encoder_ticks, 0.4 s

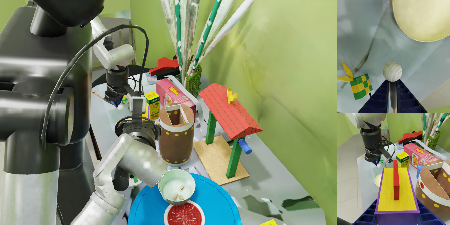R joints 2 -40 15 -146 102 -64 53, 197 13 261, 9 92 -39, 99 -13 -7, 52. L joints 2 84 -40 -133 -134 -70 -97, 113 366 46, -9 11 -99, -76 -65 0, 13. Camera 169 -611 851, 14 73 -67, 98 -19 0
2067,1595,2215,390,3203,1315,2652,52,2071,3002,1594,529,522,1247,940,13

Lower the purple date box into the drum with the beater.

1761,1594,2163,517,3056,1224,2774,11,2071,3002,1594,529,522,1247,940,0
